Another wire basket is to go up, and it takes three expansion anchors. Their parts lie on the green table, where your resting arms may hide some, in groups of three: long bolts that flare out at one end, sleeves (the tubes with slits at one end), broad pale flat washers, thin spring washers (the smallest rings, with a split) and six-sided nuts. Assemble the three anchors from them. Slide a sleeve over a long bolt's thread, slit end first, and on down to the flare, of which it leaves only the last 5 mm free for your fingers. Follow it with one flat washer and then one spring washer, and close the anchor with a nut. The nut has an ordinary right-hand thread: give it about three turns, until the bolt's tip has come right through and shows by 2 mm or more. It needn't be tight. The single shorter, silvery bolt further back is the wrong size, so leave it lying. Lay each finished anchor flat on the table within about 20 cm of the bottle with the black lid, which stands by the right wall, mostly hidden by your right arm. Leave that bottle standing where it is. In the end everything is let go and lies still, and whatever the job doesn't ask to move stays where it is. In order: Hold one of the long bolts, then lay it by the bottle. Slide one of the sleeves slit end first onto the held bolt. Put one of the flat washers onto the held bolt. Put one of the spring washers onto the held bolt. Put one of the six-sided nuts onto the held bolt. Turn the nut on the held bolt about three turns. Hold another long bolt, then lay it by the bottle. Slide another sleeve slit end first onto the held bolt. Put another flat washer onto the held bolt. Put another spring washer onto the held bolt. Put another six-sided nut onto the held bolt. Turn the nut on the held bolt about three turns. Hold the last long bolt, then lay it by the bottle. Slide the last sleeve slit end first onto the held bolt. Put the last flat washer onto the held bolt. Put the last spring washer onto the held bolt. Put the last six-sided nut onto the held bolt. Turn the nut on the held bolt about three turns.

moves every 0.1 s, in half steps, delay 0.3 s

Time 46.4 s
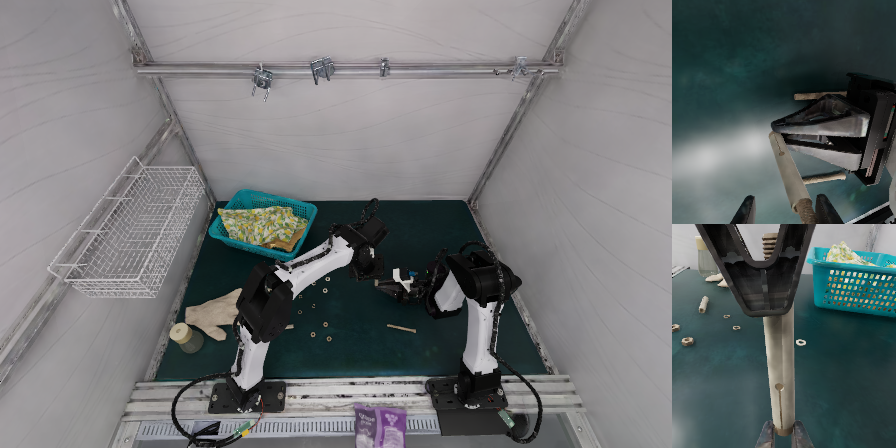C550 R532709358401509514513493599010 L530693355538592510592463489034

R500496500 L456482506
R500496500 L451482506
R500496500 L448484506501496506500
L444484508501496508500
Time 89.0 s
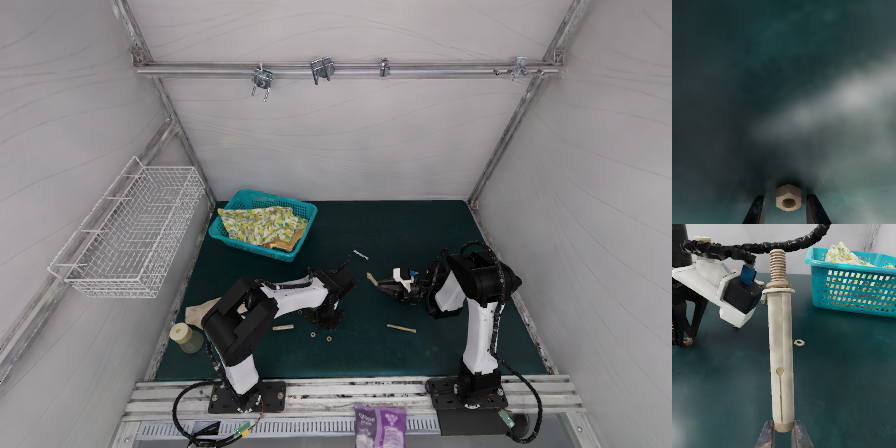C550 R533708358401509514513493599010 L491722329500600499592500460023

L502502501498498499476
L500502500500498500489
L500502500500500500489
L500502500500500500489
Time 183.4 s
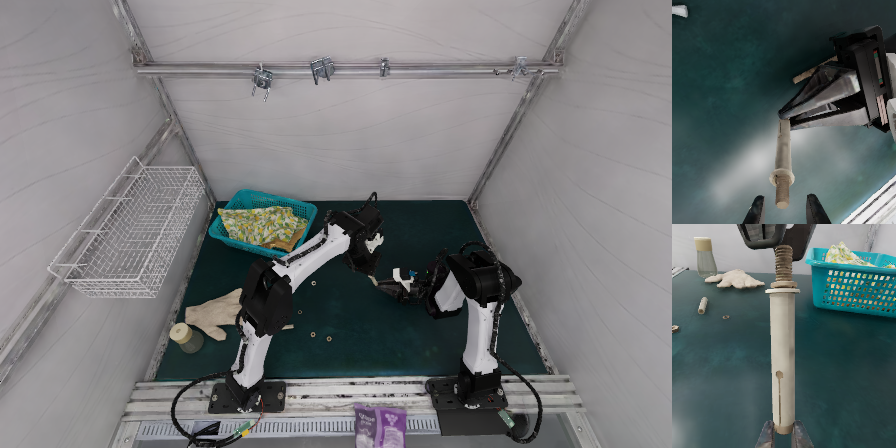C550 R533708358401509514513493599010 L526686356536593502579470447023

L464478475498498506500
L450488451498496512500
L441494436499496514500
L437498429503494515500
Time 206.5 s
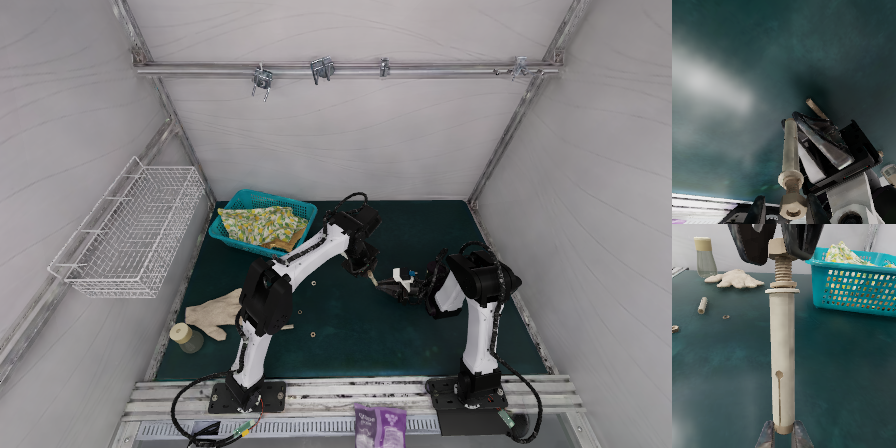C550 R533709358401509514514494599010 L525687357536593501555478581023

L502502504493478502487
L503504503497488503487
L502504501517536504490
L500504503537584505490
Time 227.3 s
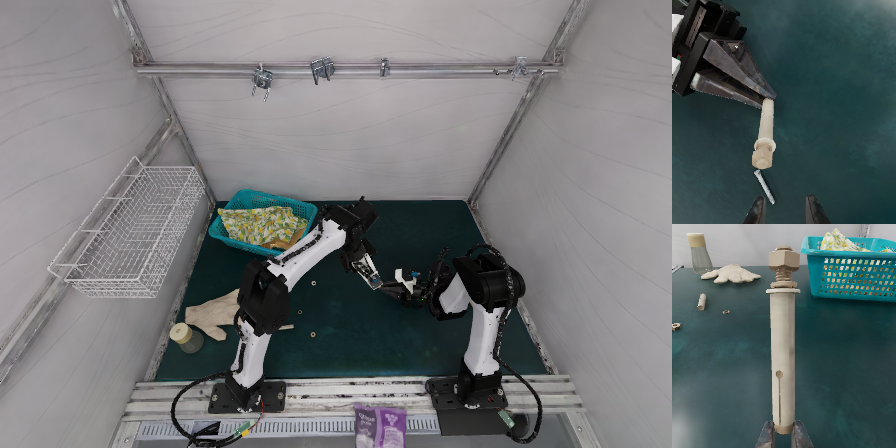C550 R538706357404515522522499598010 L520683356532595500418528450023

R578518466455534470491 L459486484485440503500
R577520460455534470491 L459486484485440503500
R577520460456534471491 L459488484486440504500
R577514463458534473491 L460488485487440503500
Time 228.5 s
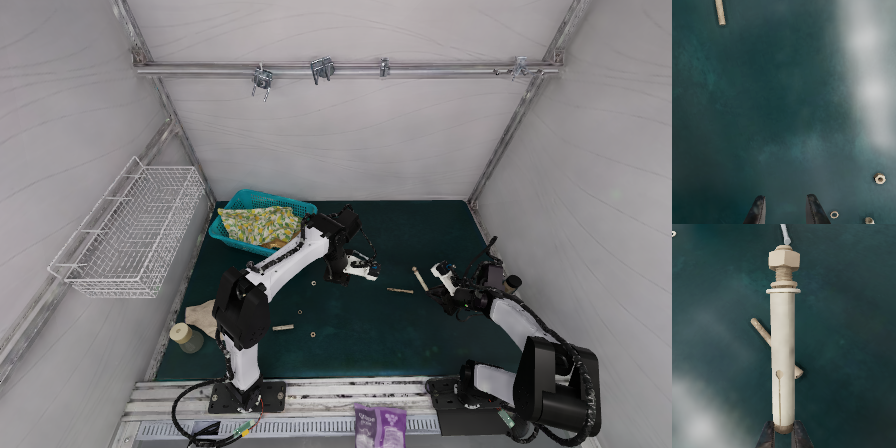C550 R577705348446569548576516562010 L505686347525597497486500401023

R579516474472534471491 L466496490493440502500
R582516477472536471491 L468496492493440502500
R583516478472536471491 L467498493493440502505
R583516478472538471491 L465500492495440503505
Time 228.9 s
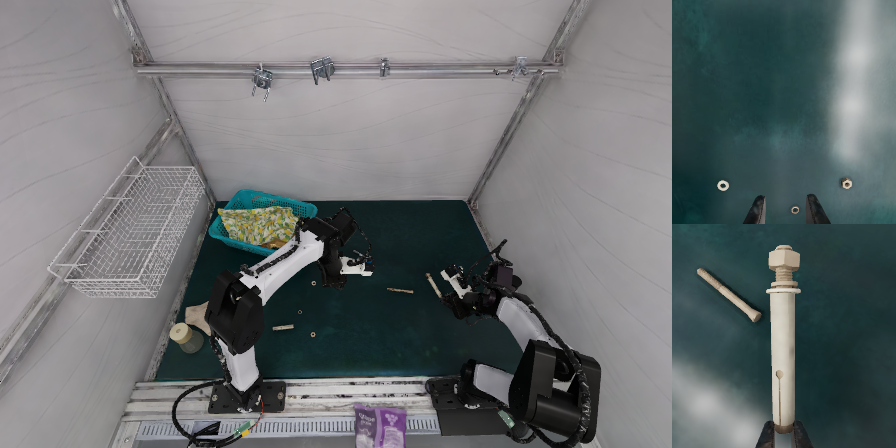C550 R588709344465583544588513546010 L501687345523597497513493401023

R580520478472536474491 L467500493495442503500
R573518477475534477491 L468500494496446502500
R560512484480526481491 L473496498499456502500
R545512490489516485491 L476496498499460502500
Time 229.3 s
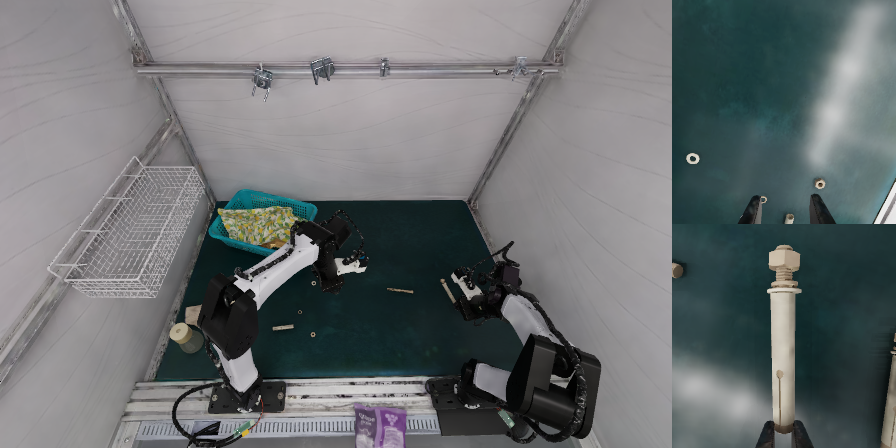C550 R599713341482591537595506531010 L498689343521598496537489408027

R535512495496510492491 L478496498502466501500
R527514499499506494491 L478496498502470501500
R521514499 L478496498502474501500
R514516496 L482494500503476503500
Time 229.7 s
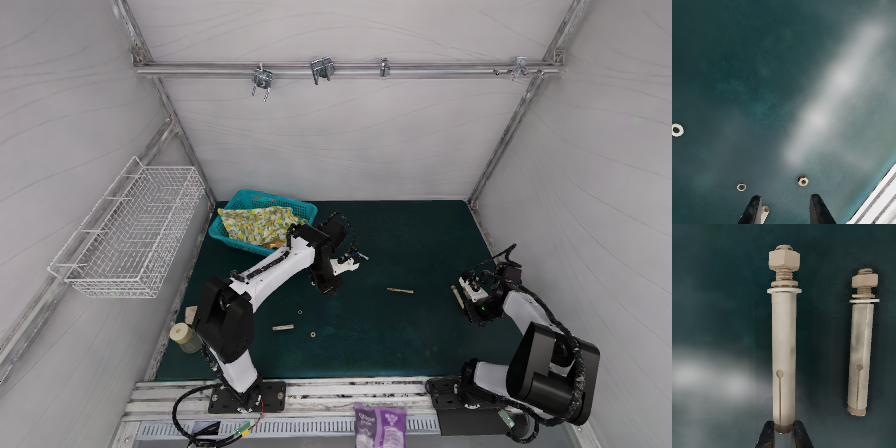C550 R606717338492595529598502520010 L495690342521598497554486417027

R508512494 L484494500504482501500
R505510497 L481496498504480501500
R501510498 L480498496502474501500
R501514496 L475500495500468503500
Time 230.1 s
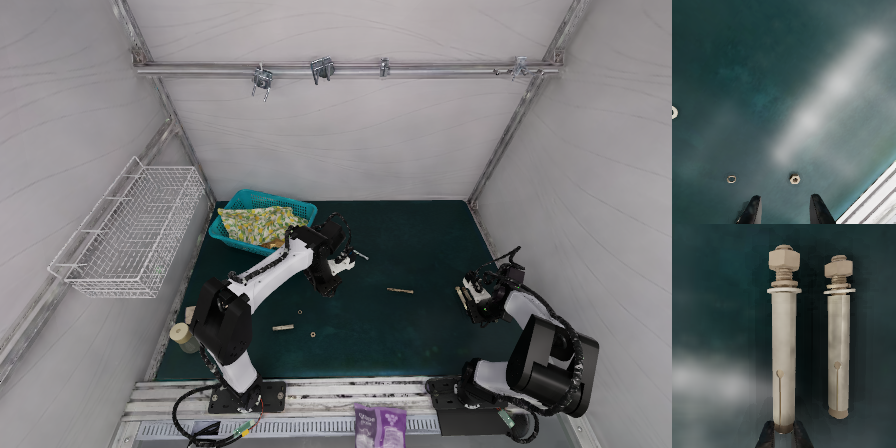C550 R609719338494595530598500518010 L494690342520598497564485424027

R499512494 L478498498502472501500
R499506494 L482496500504480501500
L486492501506488499500
L487490503507494501500
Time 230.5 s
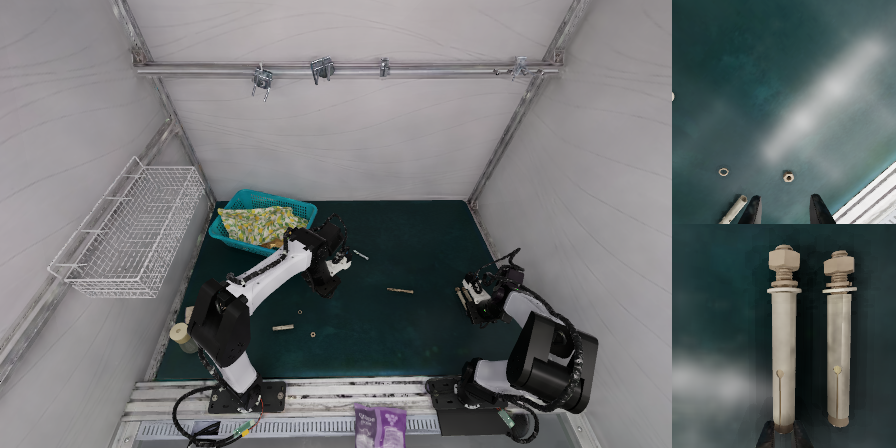C550 R609721338494595530598500519010 L492691341519598496572484432027

R501500496 L487492503507496501500
R501502496 L489492501507496501500
R499502494 L490492502506498499500
R498500496 L493496502
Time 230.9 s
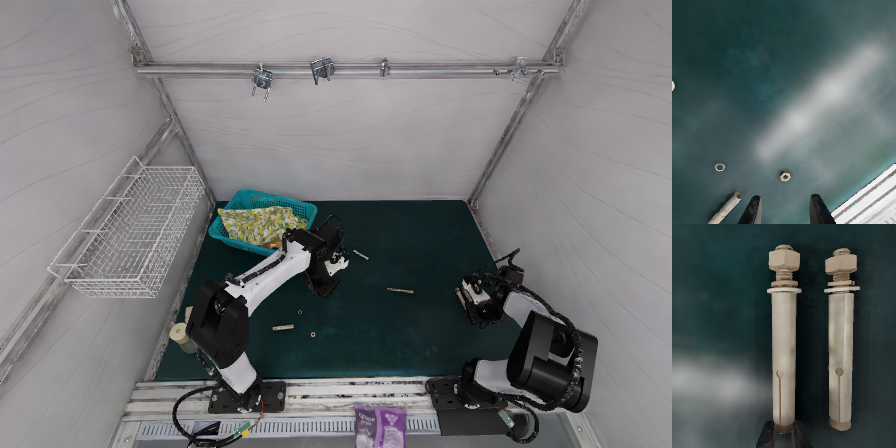C550 R609721339494595530598500519010 L492691341519598497574484435027

hold
hold
hold
hold
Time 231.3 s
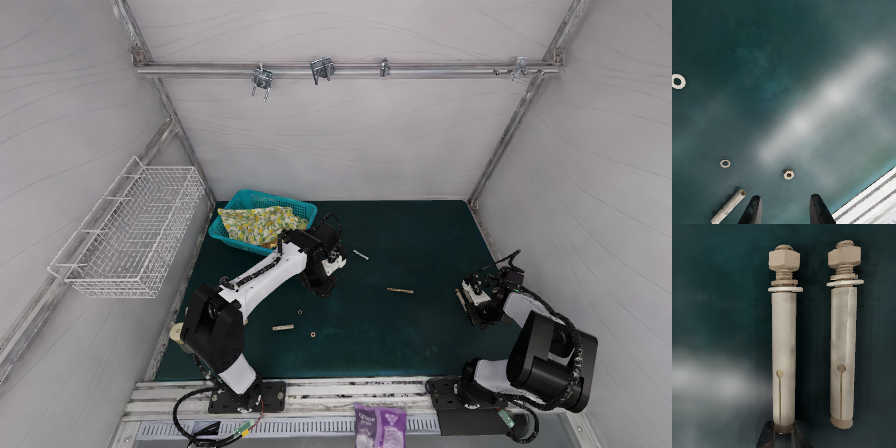C550 R609721338494595530598500519010 L491690341519598500575486436027

hold
R499498502502500501514
R499498502502500501513
R499498502502500501511
R497500500
hold
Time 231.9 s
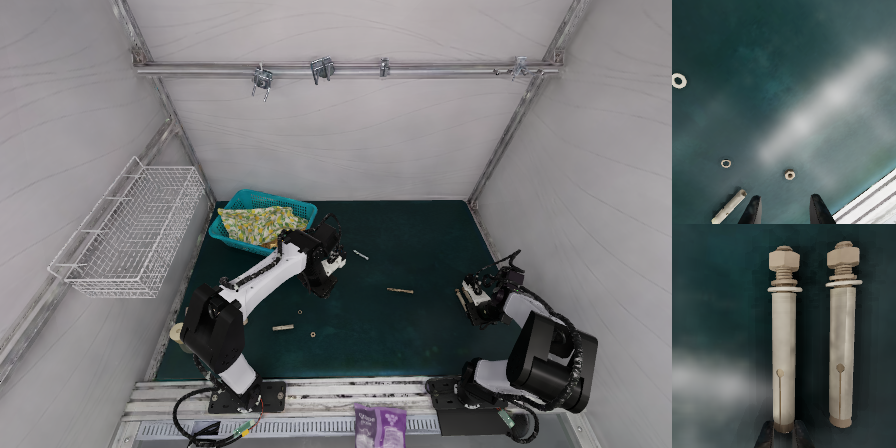C550 R609721338494595530598500519022 L490690341519598500575486436027

hold
R499484494 L494506495496484502500
R500466487 L486512491493468502500
R501450483 L481514489491454505500
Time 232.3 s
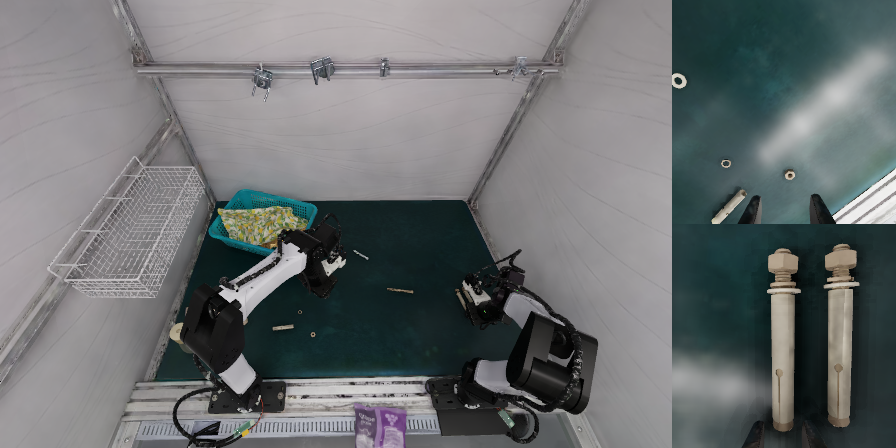C550 R609721338494595530598500519022 L490690341519598500575486436027

R503440484 L476512491492446504500
R483454502497482500500 L477510494492440504500
R460472514494468501500 L475512492492438504500
R442486522493456502500 L477514494492438504500
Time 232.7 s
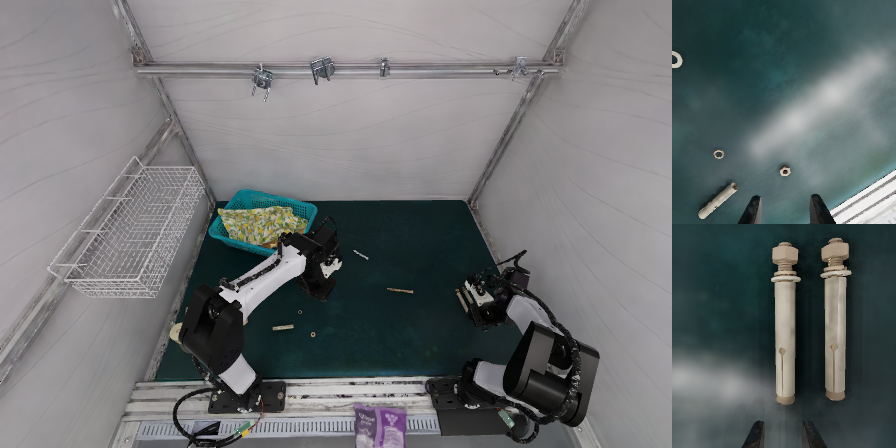C550 R609715336495595532598499519022 L488693339517599499584485448027

R436490527494450501500 L477514494493438505500
R440490531496450499500 L475514495493438505500
R441490534497448497500 L475514495493438505500
R442490535497448497500 L475516495493436505500
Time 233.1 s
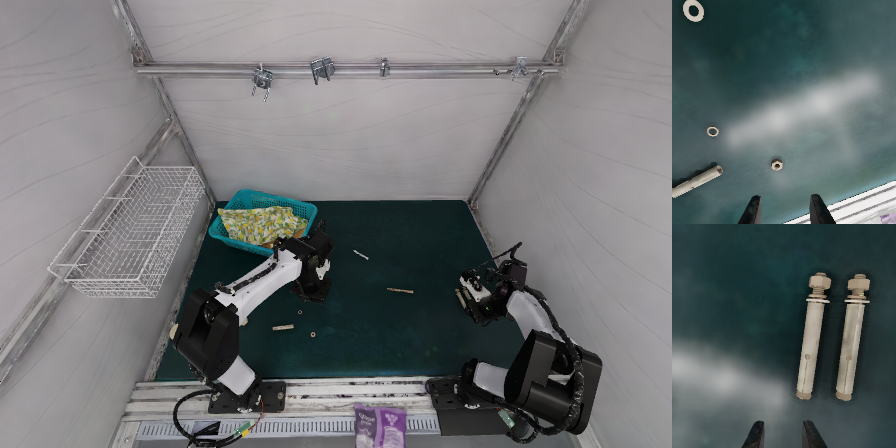C550 R602712339488595528592500539022 L484696337515599499596485478027

R441492534497448497500 L475516492493436505500
R441496534497448497500 L475516492493436505500
R439498533498448499500 L474516494495438506500
R439502533498448499500 L475516495495438506500
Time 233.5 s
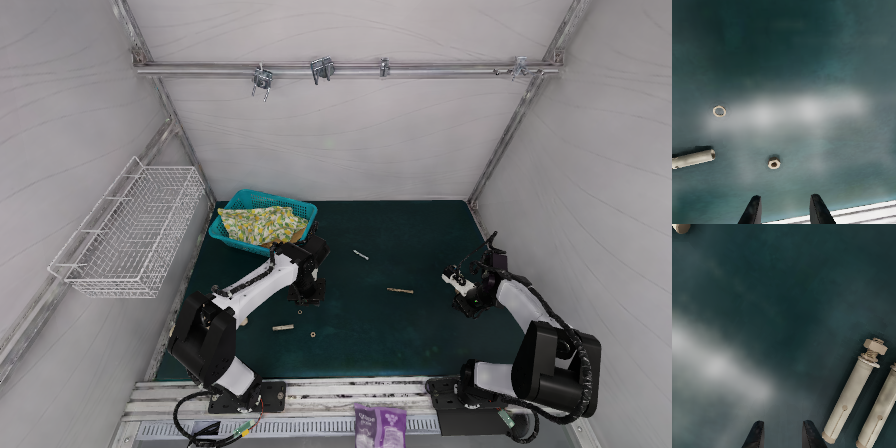C550 R594711343483596524580499560022 L482699336514599499599486502027

R439502533498448499500 L474518494495438506500
R438504534497448497500 L474518494495436506500
R438508534497448497500 L472518493495436506500
R439510533496446499500 L472516493496436507500
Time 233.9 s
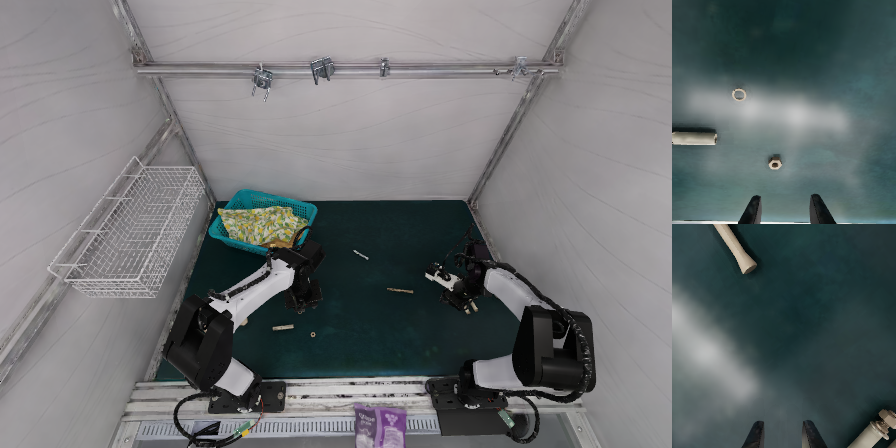C550 R585711348479596518562499579022 L478701334512599500595489530027

R440512528496446499500 L474516491496436507500
R439512527496446499500 L474518491496436507500
R437512526497446497500 L472518493494436508500
R456510516496460499500 L471518491494436508500
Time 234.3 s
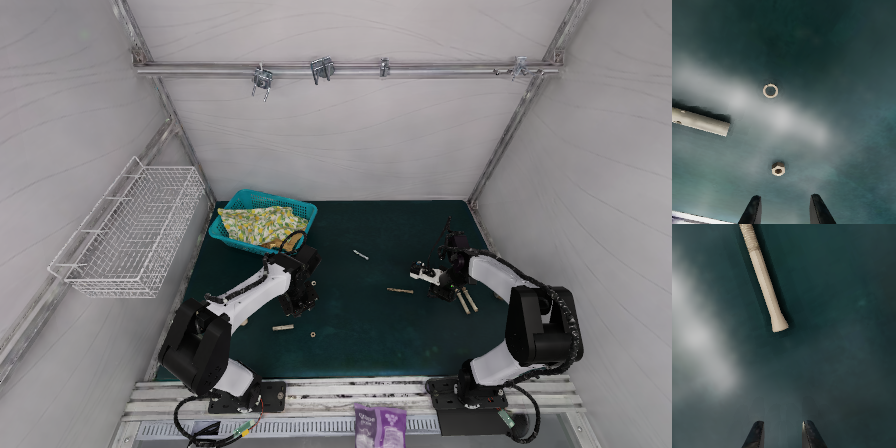C550 R576713354476596511539500592022 L475704333510600500582492556027

R475506505496476499500 L471518491495436509500
R490504497496488499500 L471520489496438507500
R493502496496494499500 L471518489496438507500
R494502498 L471518489496436507500
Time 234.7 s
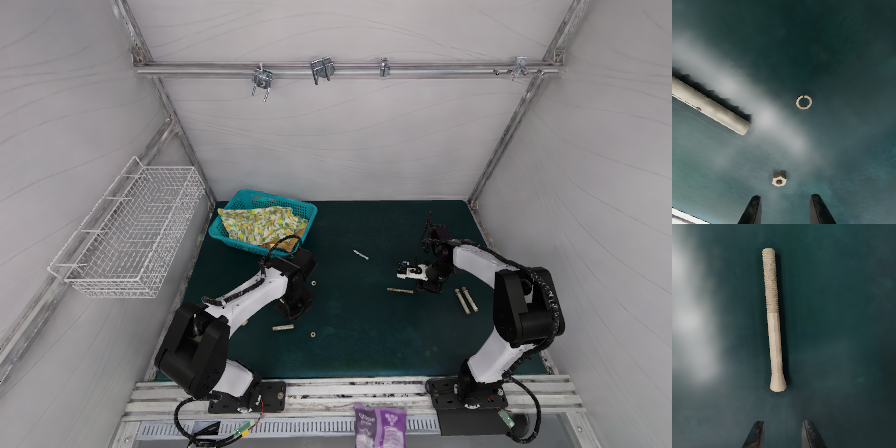C550 R569714359475597506518499598022 L471707331507600500563495577027

R494502498 L472518490498436509500
R494502498 L472518490498440509500
R494502498 L475516490496446507500
R497502497 L476514491496452507500
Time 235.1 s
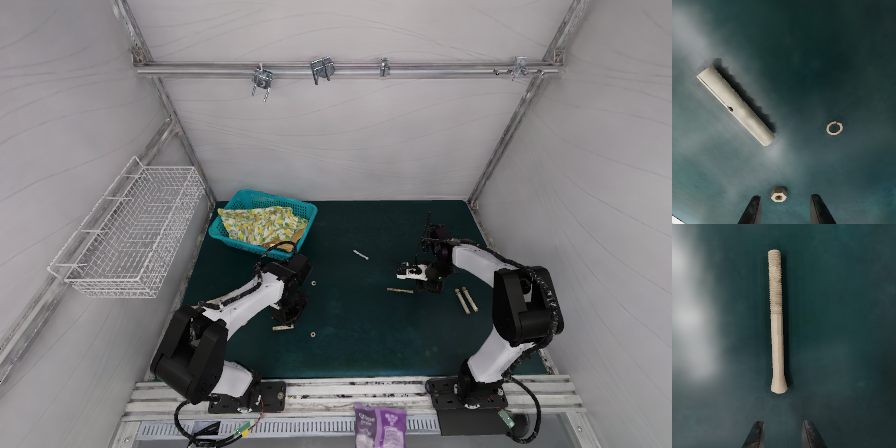C550 R569714359475597505517499599022 L468710330505600501539497592027

L478514492496456507500
L479514491496458507500
L478512489496460507500
L481510489496466507500
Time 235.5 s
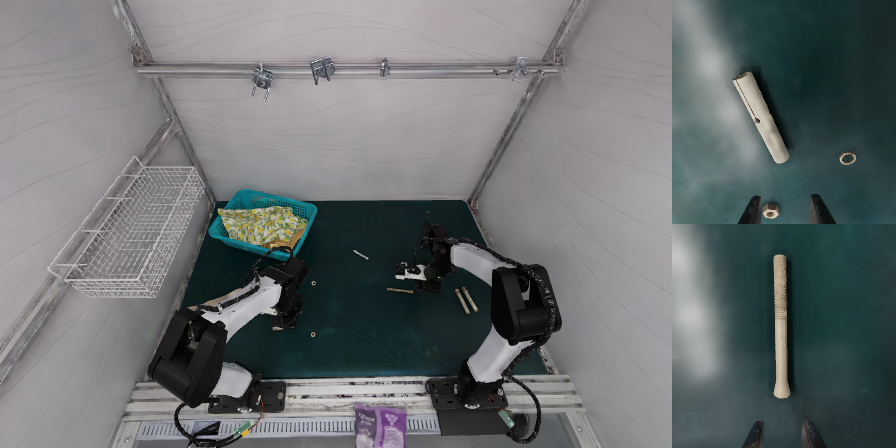C550 R568715358475597503516501599022 L465712329503600501517498598027

L484506492498476506500
L488504493498484506500
L489502494496490505500
L489502494496494505500
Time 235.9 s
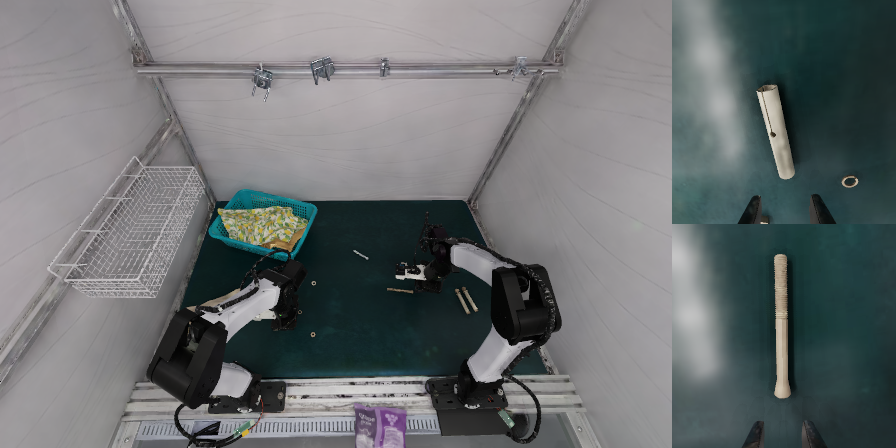C550 R568715358475597503516501599022 L464714328502600501503499600027

L491502492496494505500
L491502492496496505500
L494502492496498505500
L495502491
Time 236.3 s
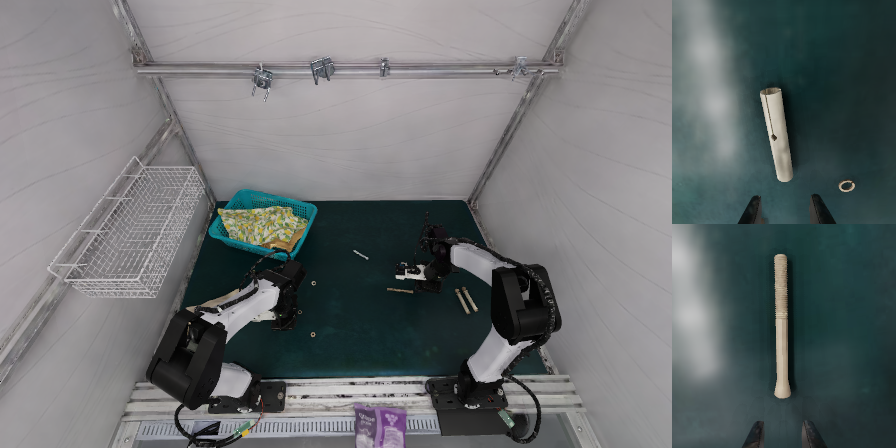C550 R568715358475597503516501599022 L463714329501600502499498600027

L496502492
L498502493
L500502497
hold
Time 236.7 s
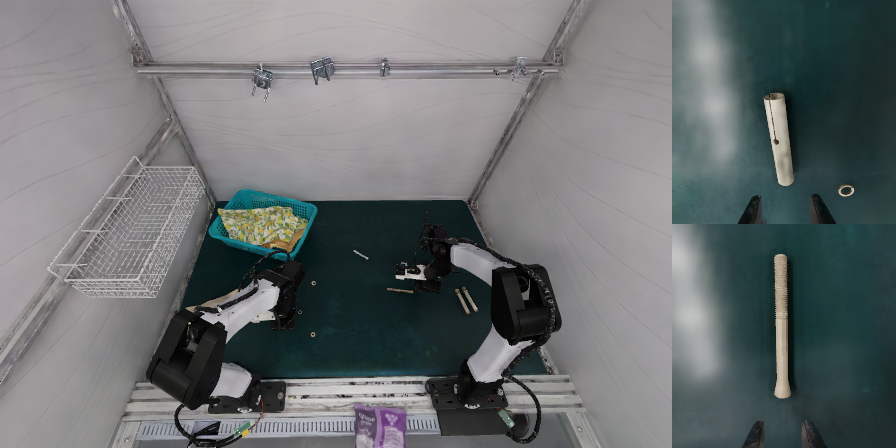C550 R568715358475597503516501599022 L462714328500600501498499600027

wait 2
R499512502 L500512500
R497520500 L502522501
R497526497500498500500 L502526501
R497528495 L504524508503500497500
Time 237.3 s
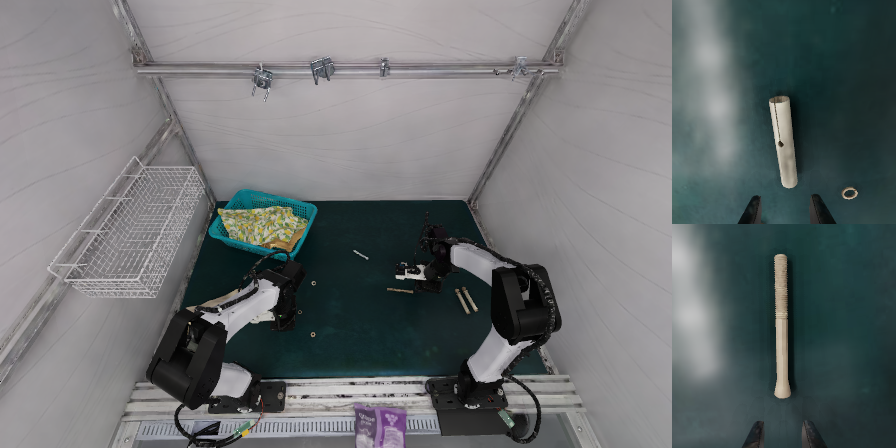C550 R568715358475597503516501599022 L462714328499600500498500600027

R498528490 L507520514505498497500
R499524489 L508516515505500497500
R500524490 L507516514505500497500
R500526490 L507516511505500497500
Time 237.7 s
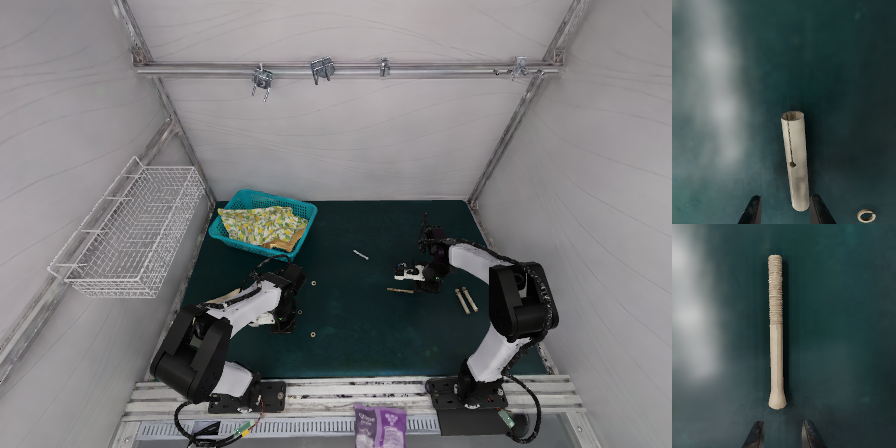C550 R567717359475597504515500599022 L461718326498600498498502600027

R500526490 L507514511
R502520488 L507510511
R500514490 L507504511
R500510490 L505502509
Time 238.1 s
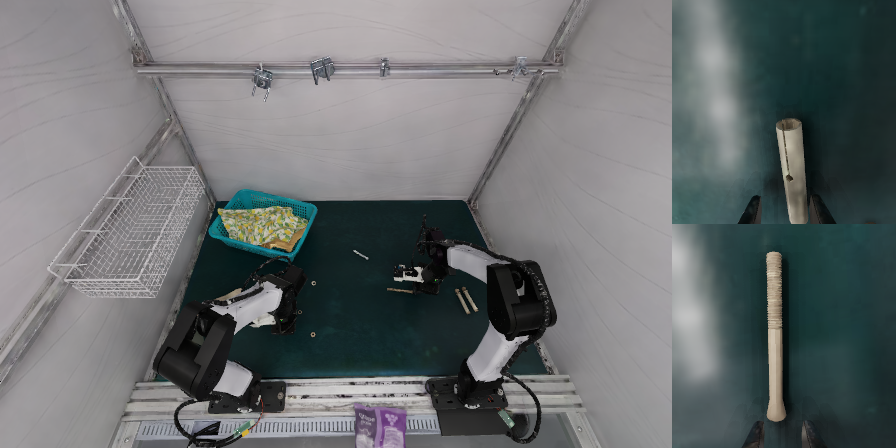C550 R567720359475597504515500599022 L461721326498600498498502600027

R500510487 L505502509
R501510486 L505502509
R500508487 L505502507
R501504493 L503500503
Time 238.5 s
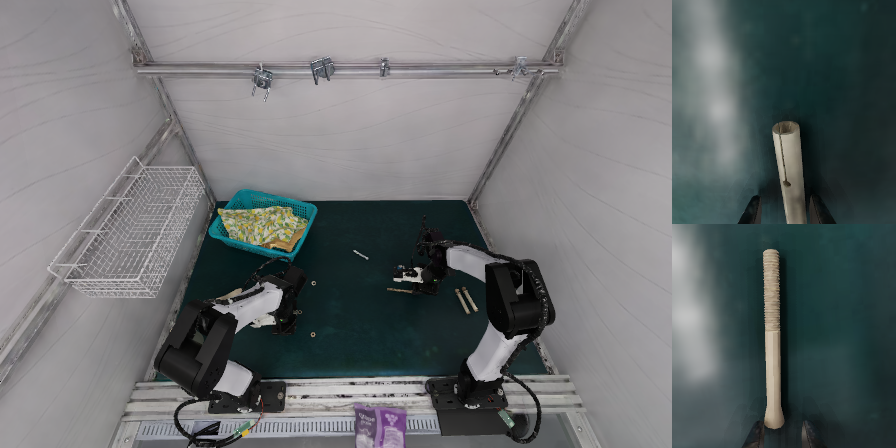C550 R567721359475597504515500599022 L462721327499600499498501600027

hold
hold
R500500500500498500478 L500500500498500499472
R500500500500498500478 L500500500498500499472
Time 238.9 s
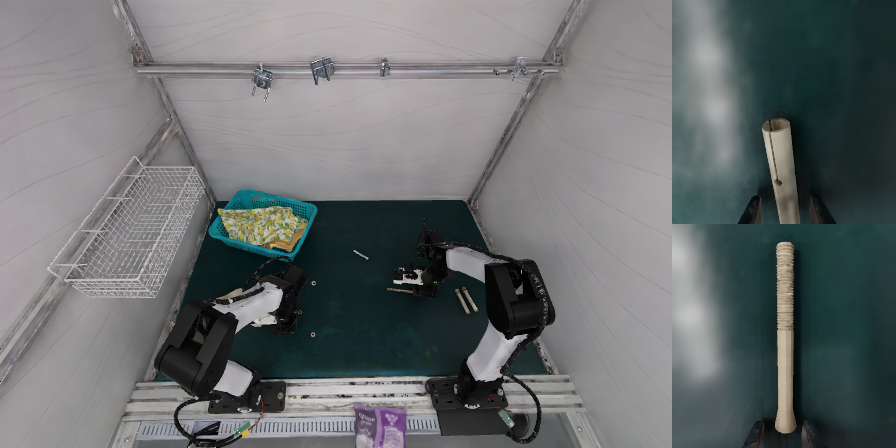C550 R567722358475597503515501599022 L462721328499600500498500600027

R500500497500498500491 L501500498498500499490
R501500498500500500491 L500500500500500500490
R501500498500500500491 L500500500500500500490
hold
